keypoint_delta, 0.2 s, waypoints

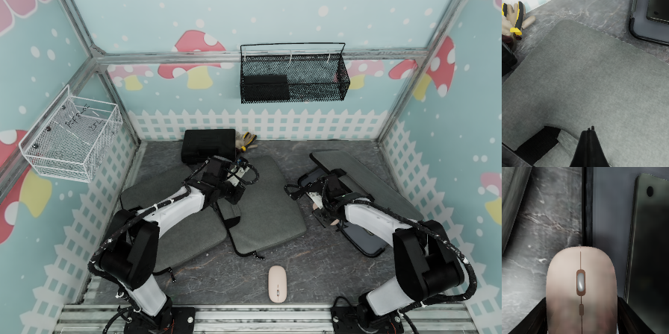R 275 833 461, 11 90 43, 76 -35 54, 58. L -40 766 519, 44 73 53, 77 0 -64, 0. Camera 886, 0 78 63, 100 0 0

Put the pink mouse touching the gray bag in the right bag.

R495497538510494519499490510 L500500500
